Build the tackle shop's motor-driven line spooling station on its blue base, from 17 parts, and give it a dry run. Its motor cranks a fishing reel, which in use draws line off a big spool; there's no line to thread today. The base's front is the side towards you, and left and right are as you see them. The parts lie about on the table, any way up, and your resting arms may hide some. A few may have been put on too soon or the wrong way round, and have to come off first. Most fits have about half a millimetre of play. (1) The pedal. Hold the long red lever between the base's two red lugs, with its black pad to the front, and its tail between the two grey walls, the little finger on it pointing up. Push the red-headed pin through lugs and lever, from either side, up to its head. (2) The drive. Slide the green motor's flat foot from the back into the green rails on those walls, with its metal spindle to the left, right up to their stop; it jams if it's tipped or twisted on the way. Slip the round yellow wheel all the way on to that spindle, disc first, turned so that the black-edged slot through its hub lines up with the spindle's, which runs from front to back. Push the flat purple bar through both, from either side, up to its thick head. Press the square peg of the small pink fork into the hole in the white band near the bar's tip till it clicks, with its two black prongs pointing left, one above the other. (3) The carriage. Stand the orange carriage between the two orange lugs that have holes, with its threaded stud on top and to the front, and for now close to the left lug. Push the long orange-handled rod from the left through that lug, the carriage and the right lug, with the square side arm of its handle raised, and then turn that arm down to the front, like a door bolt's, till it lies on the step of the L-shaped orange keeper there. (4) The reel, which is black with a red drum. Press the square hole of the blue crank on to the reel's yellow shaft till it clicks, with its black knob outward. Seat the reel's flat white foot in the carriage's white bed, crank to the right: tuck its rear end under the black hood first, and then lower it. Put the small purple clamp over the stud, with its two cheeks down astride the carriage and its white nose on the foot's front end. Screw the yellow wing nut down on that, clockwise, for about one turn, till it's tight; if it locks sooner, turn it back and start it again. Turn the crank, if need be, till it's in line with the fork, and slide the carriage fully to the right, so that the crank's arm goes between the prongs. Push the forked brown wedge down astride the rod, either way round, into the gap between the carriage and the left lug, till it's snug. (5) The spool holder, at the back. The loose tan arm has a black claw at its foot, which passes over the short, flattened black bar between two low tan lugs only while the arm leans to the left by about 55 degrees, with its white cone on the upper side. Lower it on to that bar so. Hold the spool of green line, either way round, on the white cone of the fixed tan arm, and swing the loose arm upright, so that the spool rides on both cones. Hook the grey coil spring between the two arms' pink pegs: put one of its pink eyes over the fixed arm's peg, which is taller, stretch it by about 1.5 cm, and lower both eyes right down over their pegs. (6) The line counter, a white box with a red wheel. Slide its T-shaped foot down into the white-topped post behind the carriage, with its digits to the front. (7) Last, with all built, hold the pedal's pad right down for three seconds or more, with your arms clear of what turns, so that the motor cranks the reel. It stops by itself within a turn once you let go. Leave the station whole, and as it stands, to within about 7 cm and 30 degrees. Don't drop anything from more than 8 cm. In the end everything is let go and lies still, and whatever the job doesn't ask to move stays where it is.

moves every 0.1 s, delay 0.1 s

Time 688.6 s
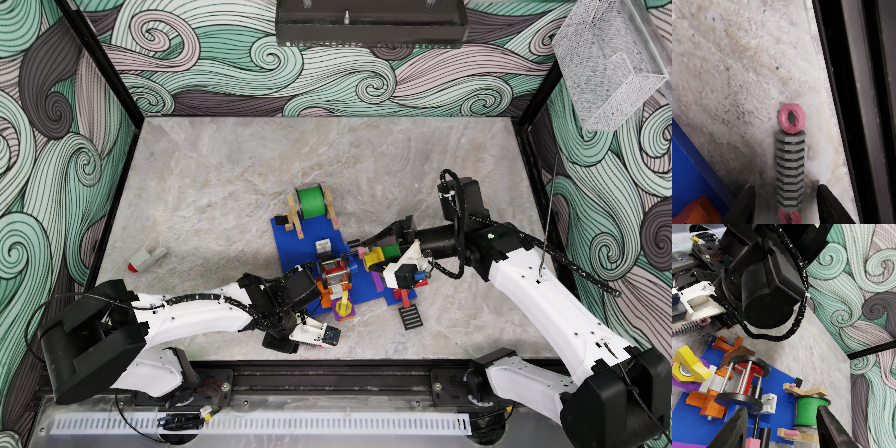C562 R512669325408539497468429563046 L480724301524597494473501404042

hold
hold
L500500500500501500460
L500500500500501500460
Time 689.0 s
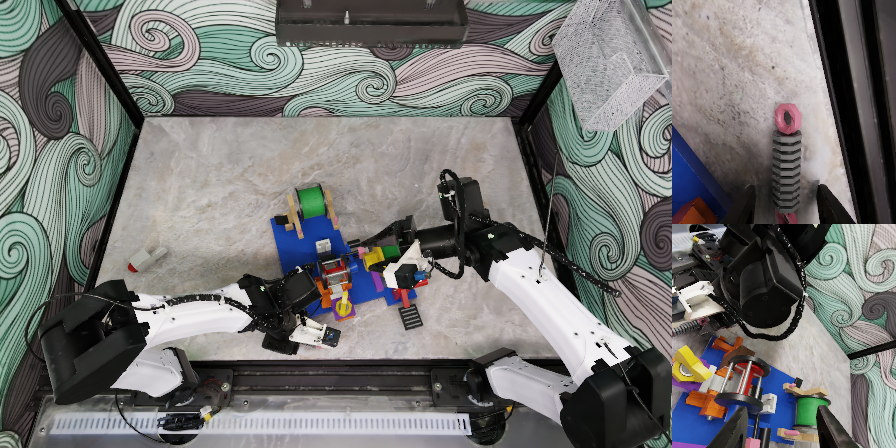C562 R512669325408539497468429563046 L479724300524597494473501404032

L500500500500501500479
L500500500500501501485
L500500500500501500485
L500500500500500500485
R492503503501501500500 L496493498499500502490
R483505506501502500500 L492486495497500504490
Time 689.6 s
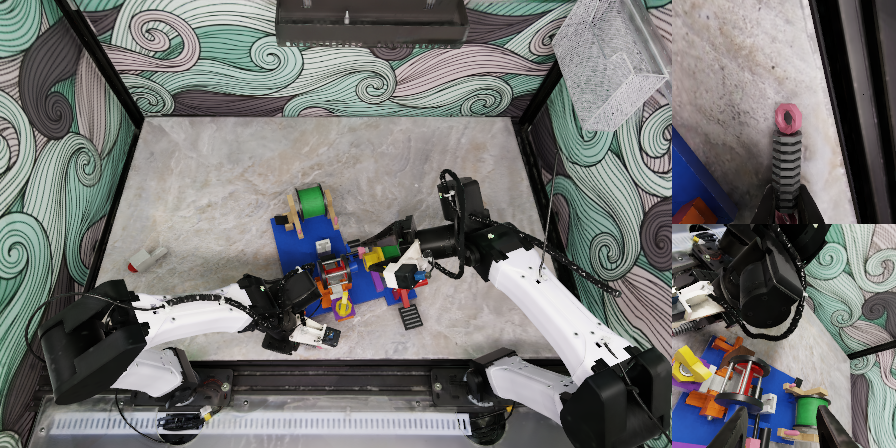C562 R512669325408539497468429563046 L479724300524597494473501404016

R479508503501501500500 L493474492493497503490
R479508501500500500500 L497463491490494500490
R487503503 L502464490489492497490
R493498505502502502500 L502470489486491496490
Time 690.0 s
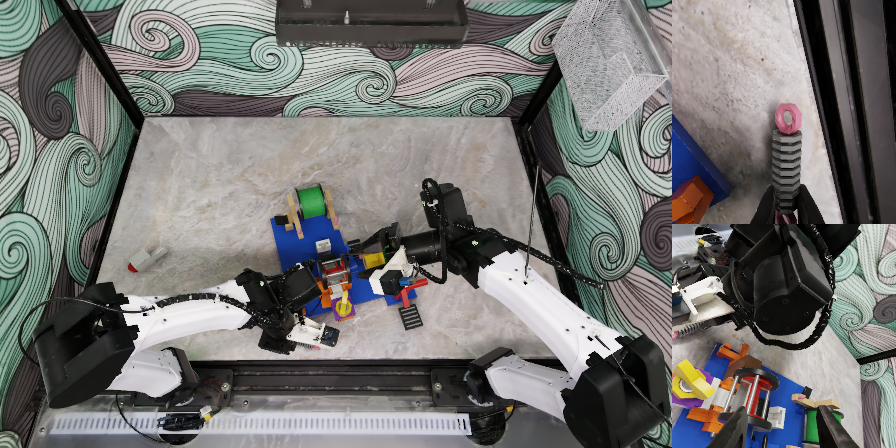C562 R506674322409541493464432564046 L478717299522597490475495403016

R497495507503503502500 L501478487485490497490
R498495506503502502500 L502479487484490497490
R498494505503501502500 L505474486482488496490
R498493505503501502500 L507469486480485495490
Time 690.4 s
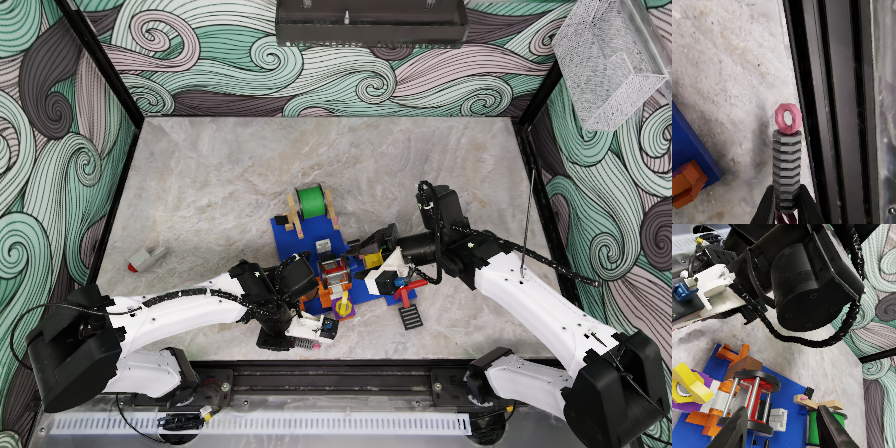C562 R506674323409541495466432565046 L478714297523596481483485403016

R499494504503501502500 L507465486477483495490
R499495503 L505464484476483496490
R500496502 L505462483475483496490
R500498500 L505461482474483496490
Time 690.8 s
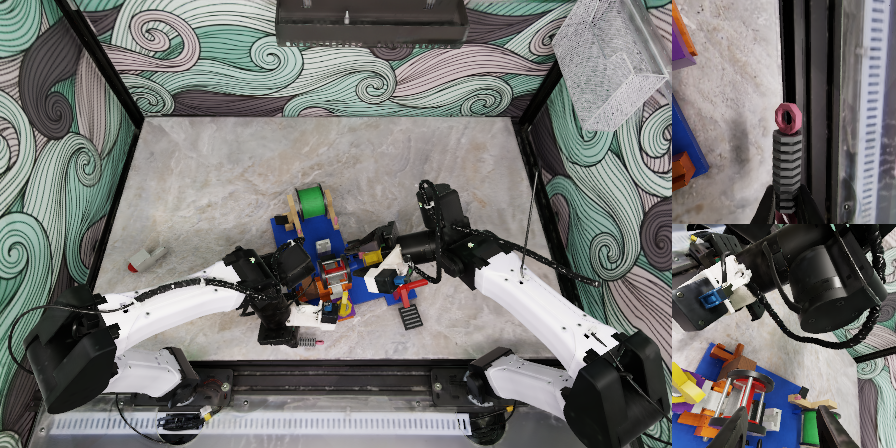C562 R505673324408540496467430564046 L479707295529591469497468405016

L505459483474482496490
L505457484474482496490
L505455484473482496490
L506453485473483495490
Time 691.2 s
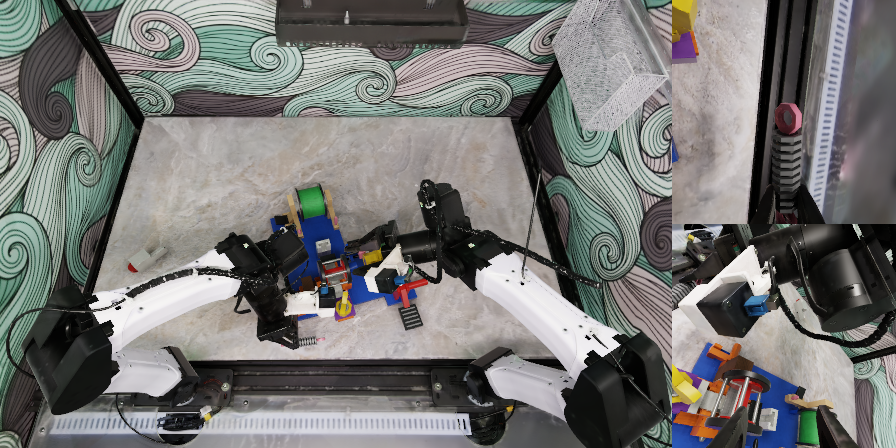C562 R505673324408539497468429563046 L480697292538581455515447416016

L506451486473483495490
L506450487473483495490
L507451491474482494490
L509452494475482494490
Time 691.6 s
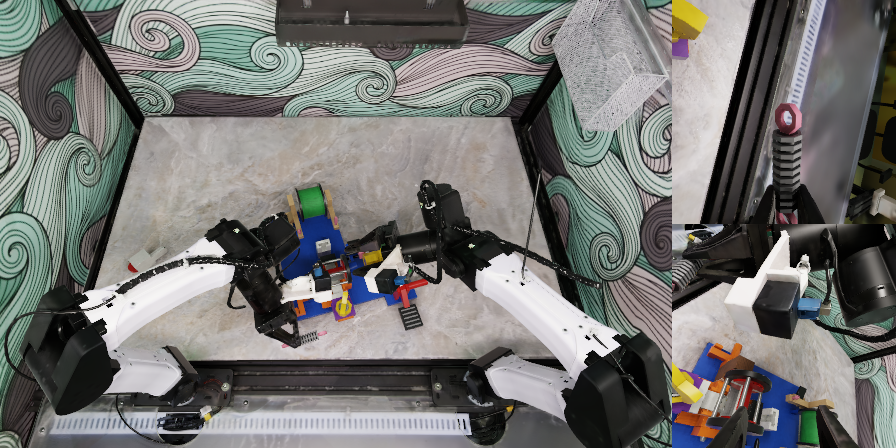C562 R505673324408540497467430563046 L481688291546572447525433430016

L510455499476481495490
L511458502476480495490
L513464508477479495490
L515470514478478495490
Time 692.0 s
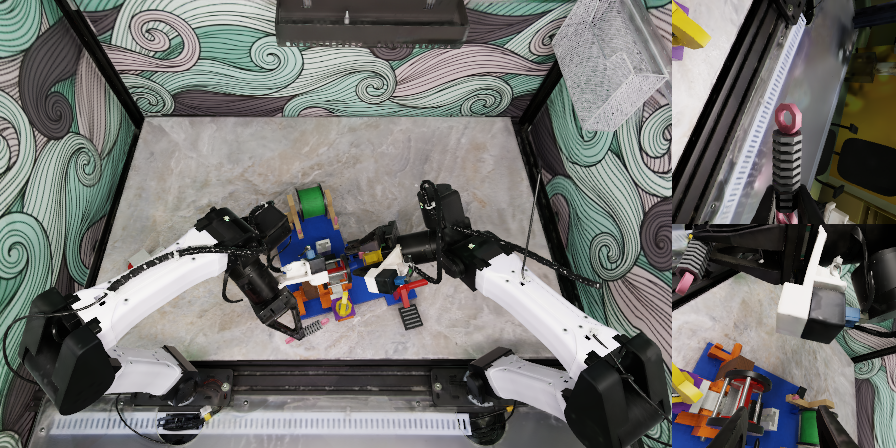C562 R505673324408540497467430563046 L484680293557561445535421449016

L518474520479478494490
L520478525481478494490
L519482528480478494490
L518485528479479494490
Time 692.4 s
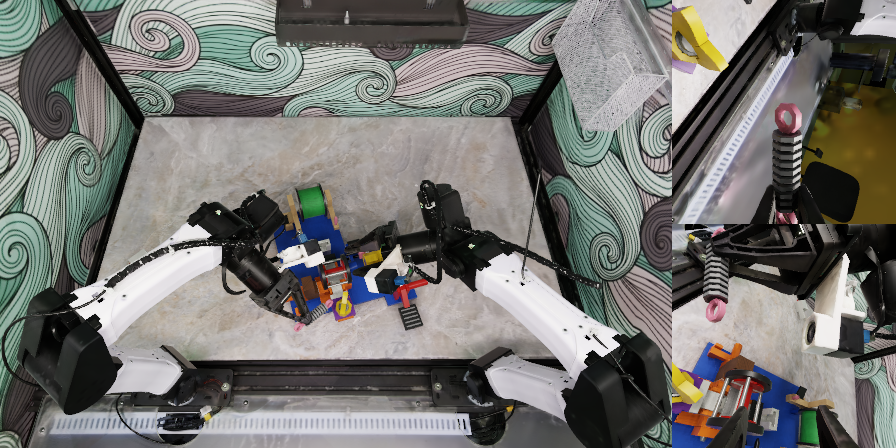C562 R505673324408540497467430563046 L488676299569552450543415471016

L515487528477480494490
L513487527476481493490
L510486526477483493490
L508485523478486492490
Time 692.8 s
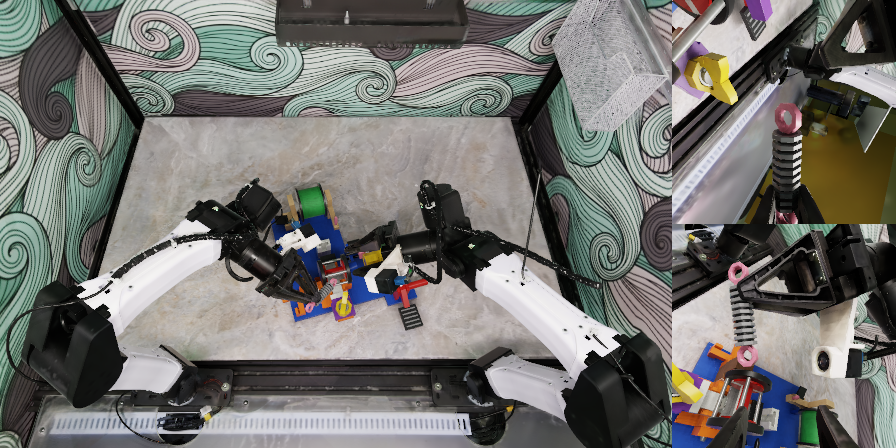C562 R505673324408540497467430563046 L491676308580542458547411500016

L506485518482489492490
L504487514484492493490
L503487511486493493490
L502487510487494493490
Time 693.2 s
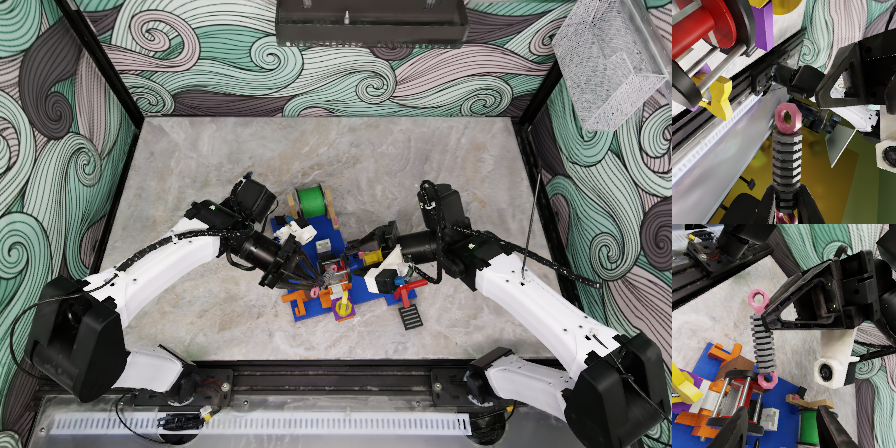C562 R505673324408540497467430563046 L493675314585536462544412515016

L501488508488495493490
L500489507489496493490
L499490507490497494490
L498492506491497494490
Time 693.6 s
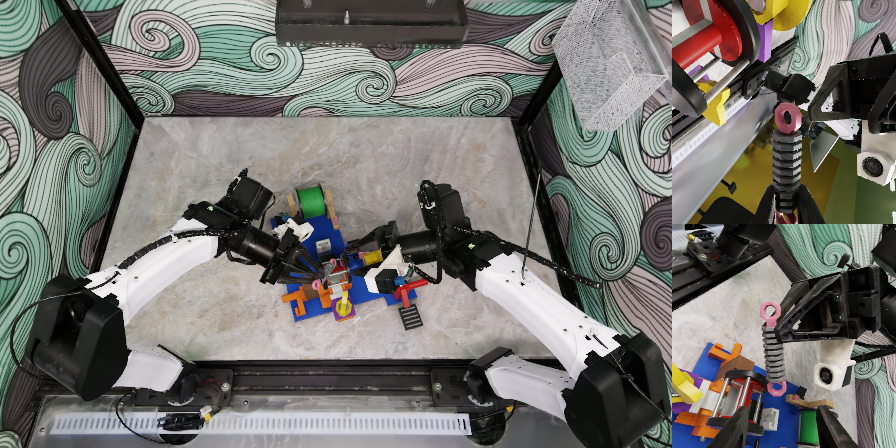C562 R505673324408540497467430563046 L493675317588532465542413527016

L498492504493499494490
L499490501495500494490
L500489499496501494490
L500489498497501494490
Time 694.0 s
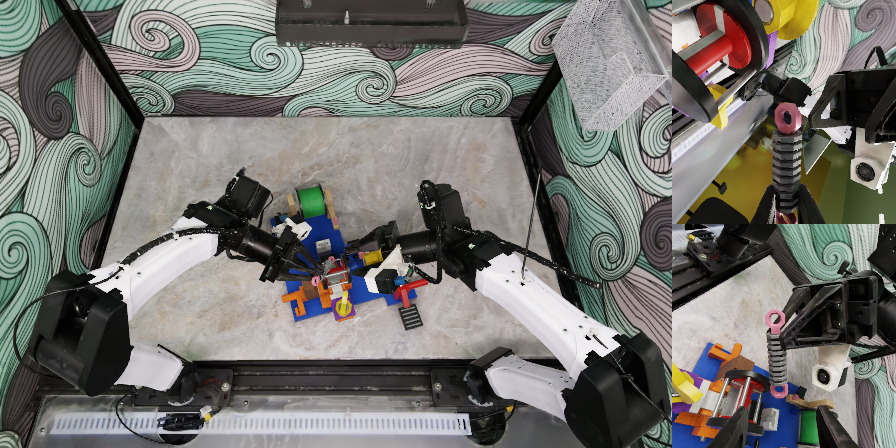C562 R505673324408540497467430563046 L492676318589530466541414531016

L500489498497501494490
L500489498497501494490
L499490498498501495490
L499493499498501497490
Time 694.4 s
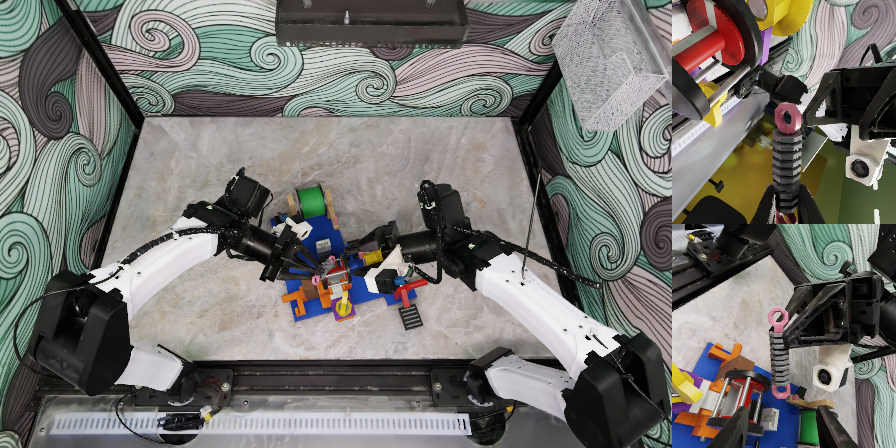C562 R505673324408540497467430563046 L493674318590527465538414532016

L499495499
L500497499
hold
hold
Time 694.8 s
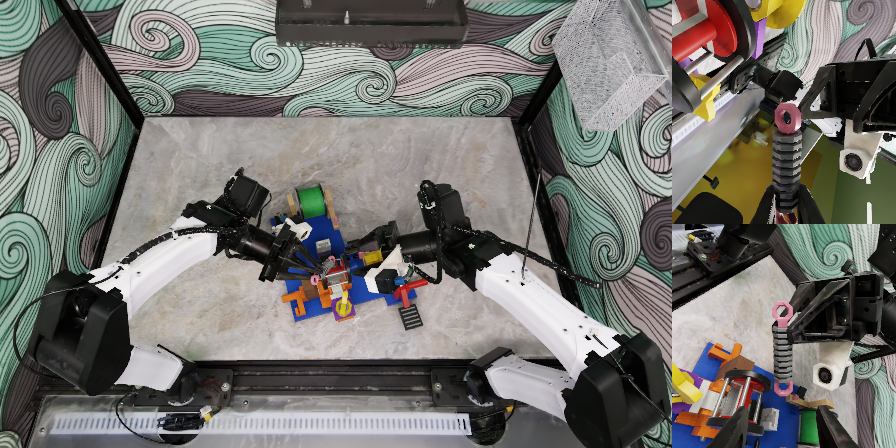C562 R505673324408540497467430563046 L492673318590525464537414534016

hold
hold
hold
hold
